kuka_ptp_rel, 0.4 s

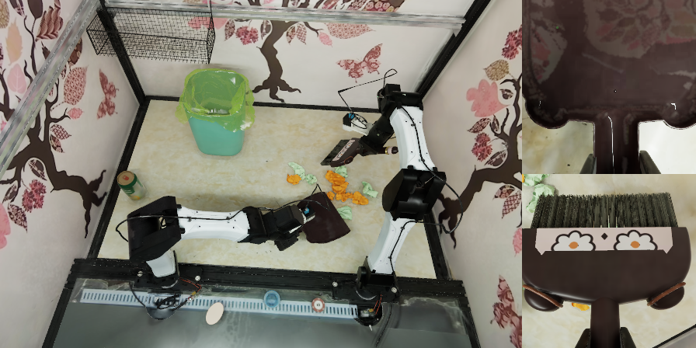R joints -2 117 119 -88 -6 -55, 401 -302 186, 7 10 -99, 80 -60 0, 21. L joints -72 94 56 -17 -6 -9, 147 -72 80, 29 -49 -82, -87 -49 -1, 29. Camera -177 28 983, 51 1 -86, 5 -100 2

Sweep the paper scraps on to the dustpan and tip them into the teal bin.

R: PTP_REL {A1 -2.06, A2 -1.12, A3 -1.11, A4 -0.64, A5 -0.35, A6 -5.69}
R: GRIP(0.0)
L: PTP_REL {A1 3.17, A2 -2.24, A3 -1.59, A4 0.83, A5 5.08, A6 6.71}
L: GRIP(0.0)
